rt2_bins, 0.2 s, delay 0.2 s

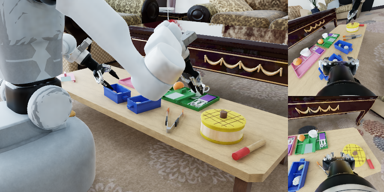R 516 -345 327, 50 -18 -84, -27 -96 4, 38. L 440 59 284, 48 -60 -64, -86 -48 -18, 100. Camera -434 -880 733, 70 61 -37, 66 -75 1

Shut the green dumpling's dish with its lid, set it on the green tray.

0 157 163 125 132 139 135 165 117 102 119 115 134 173 0
